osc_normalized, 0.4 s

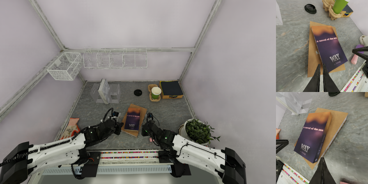R 182 -104 95, 57 42 -70, 20 -90 -38, 0. L 199 58 105, 57 -51 -64, -42 -85 31, 7. Camera -50 -64 793, 63 0 -78, -1 -100 -1

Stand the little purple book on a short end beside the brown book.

[-0.003, 0.003, 0.007, 0.001, 0.004, 0.008, 1.00, 0.002, 0.000, 0.000, 0.004, 0.002, -0.004, 1.00]
